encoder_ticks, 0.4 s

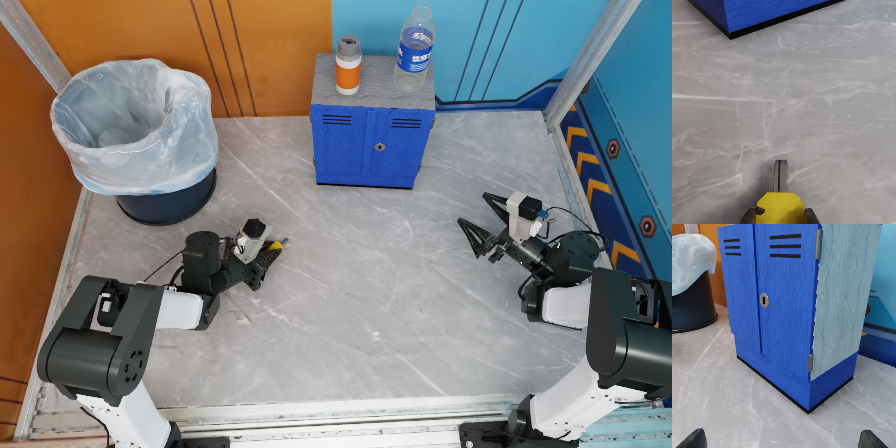R joints -16 104 28 76 -58 1, 392 -269 150, 75 67 0, 67 -75 -1, 75. L joints -12 110 35 42 32 15, 389 132 26, 60 -66 -45, -72 -69 5, 23. Camera 2 18 860, 47 -3 -88, -5 -100 0
1866,3233,2371,2913,1391,2059,75,1912,3295,2448,2530,2408,2217,23

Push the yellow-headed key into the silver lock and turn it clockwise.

1866,3233,2371,2913,1391,2059,76,1840,3271,2483,2604,2367,1916,0
